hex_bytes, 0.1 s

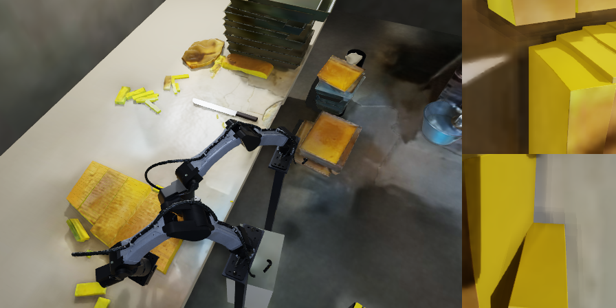R -168 1167 583, -8 98 -16, 46 18 87, 10. L -271 1161 389, 16 94 29, 44 -33 84, 0. Camera 1187, 0 79 61, 100 0 0

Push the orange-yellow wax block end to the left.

7FF806802800800800E348087DF7F482580F7FBFFF
